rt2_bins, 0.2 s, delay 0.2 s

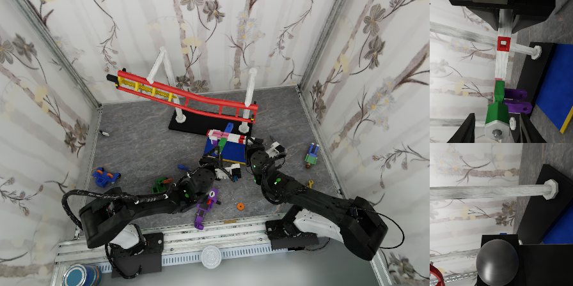R 310 -168 198, 97 7 -23, -23 -4 -97, 19. L 269 -42 199, 88 -45 -18, -26 -13 -95, 47. Camera -129 -4 961, 50 -3 -86, -10 -99 -2

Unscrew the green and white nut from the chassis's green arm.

0 128 128 128 128 128 128 245 128 127 128 128 128 128 130
